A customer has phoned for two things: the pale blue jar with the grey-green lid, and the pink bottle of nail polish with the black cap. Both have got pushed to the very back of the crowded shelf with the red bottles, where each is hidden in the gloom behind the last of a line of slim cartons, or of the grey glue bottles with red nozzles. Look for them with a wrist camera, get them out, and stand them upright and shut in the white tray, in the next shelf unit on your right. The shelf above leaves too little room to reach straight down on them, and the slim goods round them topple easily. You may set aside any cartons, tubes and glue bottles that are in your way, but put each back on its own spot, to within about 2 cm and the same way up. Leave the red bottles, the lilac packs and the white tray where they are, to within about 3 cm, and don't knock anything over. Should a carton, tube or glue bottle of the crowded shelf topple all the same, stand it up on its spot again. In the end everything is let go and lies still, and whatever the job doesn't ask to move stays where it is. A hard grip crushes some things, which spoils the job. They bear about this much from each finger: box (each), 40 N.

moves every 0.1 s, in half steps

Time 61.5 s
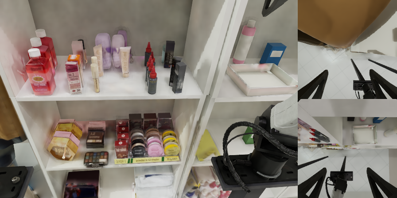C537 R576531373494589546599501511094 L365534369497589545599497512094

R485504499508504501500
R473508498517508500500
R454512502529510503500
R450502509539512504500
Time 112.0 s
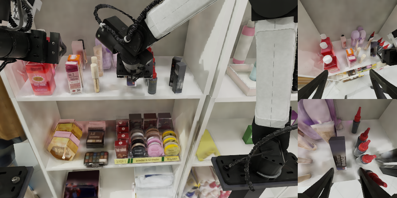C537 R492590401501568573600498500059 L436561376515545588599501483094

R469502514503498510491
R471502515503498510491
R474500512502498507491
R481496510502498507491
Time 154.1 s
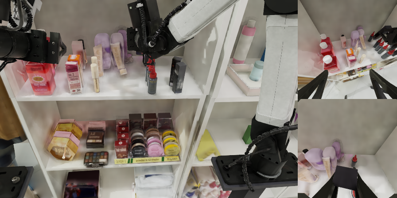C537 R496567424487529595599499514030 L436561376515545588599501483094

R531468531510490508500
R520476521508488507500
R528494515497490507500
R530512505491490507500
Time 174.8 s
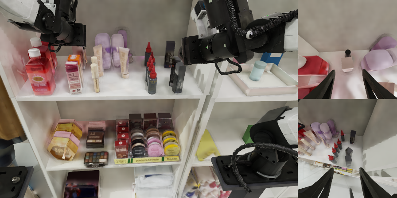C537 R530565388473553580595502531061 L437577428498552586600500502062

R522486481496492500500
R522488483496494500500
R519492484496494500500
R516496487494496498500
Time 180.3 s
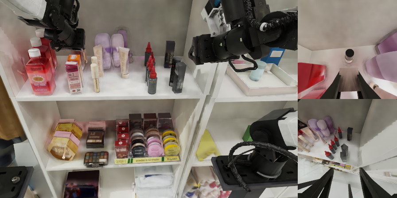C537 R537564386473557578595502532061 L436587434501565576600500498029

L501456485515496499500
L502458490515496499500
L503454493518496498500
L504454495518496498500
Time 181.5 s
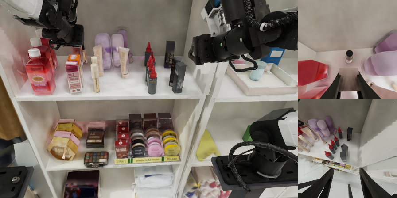C537 R537564386473557578595502532061 L436581432500559581600501500029

hold
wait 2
L504486495509498499500
L506472490518496498500
L508444486532496500500
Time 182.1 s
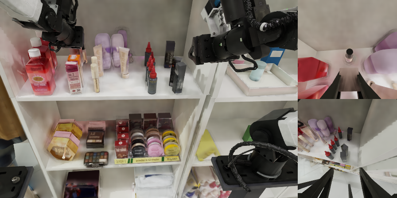C537 R537564386473557578595502532061 L436581430499557582600501501029

L508418490547496501500
L510408485553496501500
L512408475553498501500
L516414463552502503500
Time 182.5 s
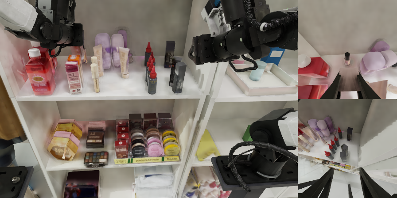C537 R537564386473557578595502532061 L438572425498538592600500502029

L516416457551504502500
L513418454551506502500
L512416451551506502500
L517424444549514502500
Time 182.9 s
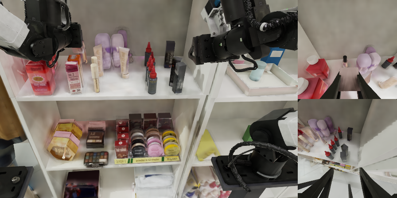C537 R537564386473557578595502532061 L441564416502518598600499498029

L525430439546520503500
L528448438537522504500
L533460438528522504500
L543480444515526506500
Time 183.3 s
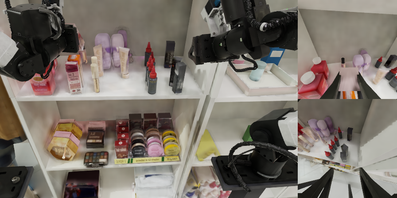C537 R537564386473557578595502532061 L443560406508504600600500492029

L552498447505530508500
L573498460498534506500
L590498466492538503500
L574500479492532503500
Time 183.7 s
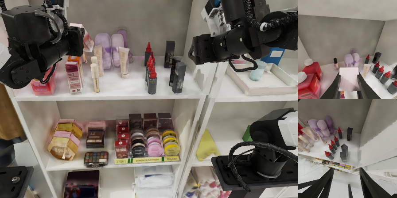C537 R537564386473557578595502532061 L452557398522501598598500478029

L578506487487532506500
L587508491483534506500
L579502496485530505500
L578520498480532507500
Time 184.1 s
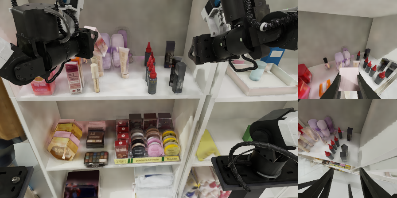C537 R537564386473557578595502532061 L462558396534507594594501466029

L570548501472530513500
L563556503471528515500
L572566502468530518500
L575572499464534521500
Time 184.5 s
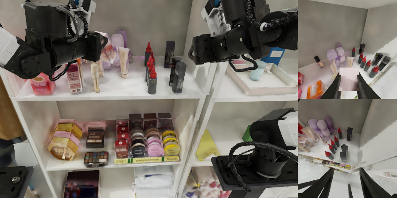C537 R537564386473557578595502532061 L469563396542518589590501457029

L575570499464536522500
L572568497463538524500
L562568500463536524500
L554572504462536526500
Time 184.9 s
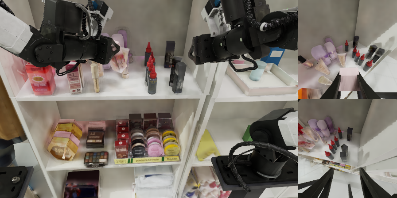C537 R537564386473557578595502532061 L477569397551533579584500446029

L547572505464536527500
L545572505464538527500
L542568508468536526500
L541566509468536526500
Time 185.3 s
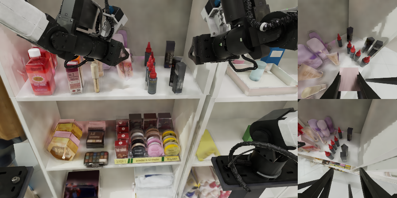C537 R537564386473557578595502532061 L484575399557548567576501435029

L545560506472538523500
L545554506474536522500
L540550507478534519500
L536546505481530516500
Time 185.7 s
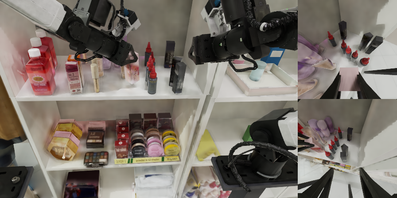C537 R537564386473557578595502532061 L490579402560557556567501426029

L530544505484526515500
L524542505484524513500
L521540508485520511500
L517540511486516509500
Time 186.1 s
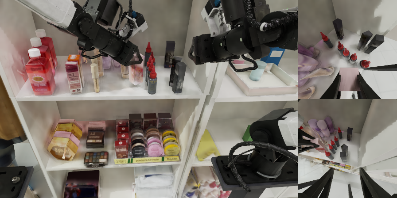C537 R537564386473557578595502532061 L494581404561561550562502421029

L518528515492512505500
L518518520495512502500
L514516514497510501500
L511516511497510501500
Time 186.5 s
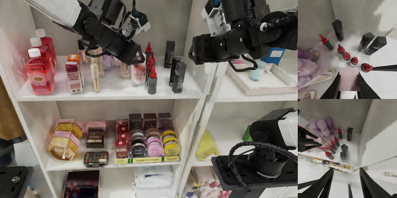C537 R537564386473557578595502532061 L495582406562561550561503421029

L506526502495510502500
L504532500493510502500
L501536496490508503500
L500542494490508503500
L499546491490508505500
L497548490490508505500
L497546490490508505500
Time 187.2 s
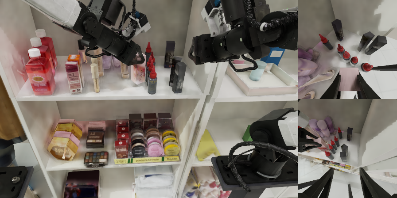C537 R537564386473557578595502532061 L495582406562561549561503421029

L498544493490508505500
L500540494490508503500
L500540494490508503500
L500540494490508503500
